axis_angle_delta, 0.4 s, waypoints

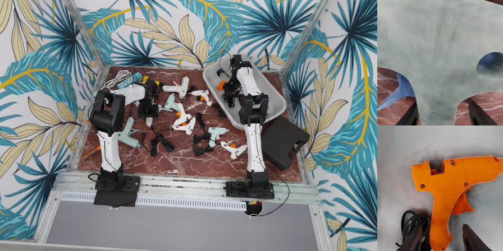R 560 -233 31, 21 6 -98, 72 -68 12, 50. L 358 207 15, -2 -1 -100, 6 -100 0, 57. Camera -188 -31 951, 48 2 -88, 5 -100 0

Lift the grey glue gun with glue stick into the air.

right position: 0.1 -0.1 0.0; rotation: 0.97 0.24 -0.08 0.6; gripper: 5.1
left position: 0.0 0.0 0.0; rotation: 0.96 -0.26 -0.11 0.2; gripper: 0.0
